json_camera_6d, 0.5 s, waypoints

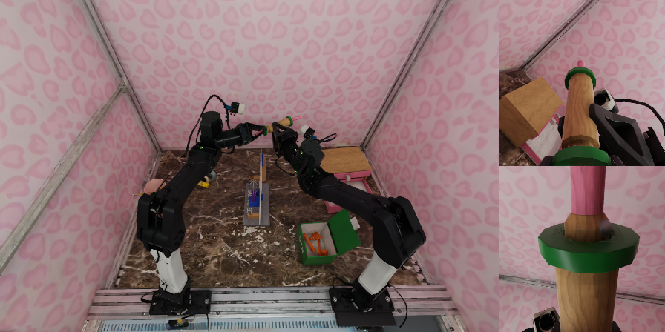R 91 -134 763, -44 -78 44, -3 50 86, 27. L 42 -124 752, 93 -26 25, 25 -4 -97, 37. Camera 873, -2 -64 -77
{"right": {"position": [0.091, -0.134, 0.763], "rotation": [0.896, -0.370, 0.245, -0.028, 0.504, 0.863], "gripper": 0.027}, "left": {"position": [0.042, -0.124, 0.752], "rotation": [-0.260, -0.965, -0.031, 0.253, -0.037, -0.967], "gripper": 0.037}}

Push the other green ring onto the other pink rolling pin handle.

{"right": {"position": [0.067, -0.121, 0.758], "rotation": [0.857, -0.435, 0.278, -0.022, 0.507, 0.862], "gripper": 0.017}, "left": {"position": [0.054, -0.123, 0.755], "rotation": [-0.263, -0.964, -0.033, 0.253, -0.036, -0.967], "gripper": 0.027}}
